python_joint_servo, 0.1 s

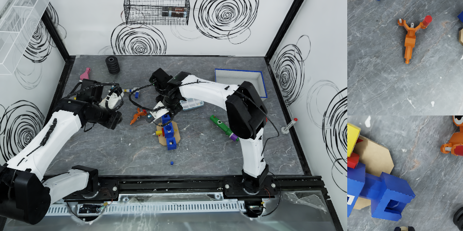R joints 47 116 92 -50 2 -83, 311 19 93, 21 17 -96, 74 62 27, 9. L joints -14 60 46 -47 8 15, 245 222 152, 44 -25 -87, -50 -86 -1, 50. Camera -196 20 860, 53 -4 -85, -3 -100 3
right.servo_j([0.814, 2.026, 1.601, -0.880, 0.037, -1.455])
right.gripper.move(0.009)
left.servo_j([-0.244, 1.051, 0.795, -0.812, 0.132, 0.270])
left.gripper.move(0.050)

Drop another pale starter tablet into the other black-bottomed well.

right.servo_j([0.815, 2.056, 1.577, -0.842, 0.037, -1.452])
right.gripper.move(0.000)
left.gripper.move(0.051)
